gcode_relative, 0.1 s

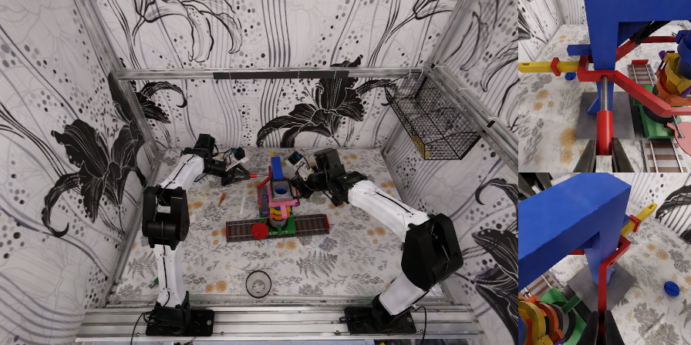R 403 -62 201, 50 57 -65, 75 -66 1, 7. L 445 104 189, 8 -87 -48, -100 -8 -2, 15. Camera -129 58 897, 64 0 -77, -1 -100 -1

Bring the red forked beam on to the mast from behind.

T1 G91 G1 X0.0 Y0.0 Z0.0 A0.0 B0.0 C0.0 S0.0
T2 G91 G1 X-0.7 Y-1.0 Z0.5 A0.0 B0.0 C0.0 S0.0
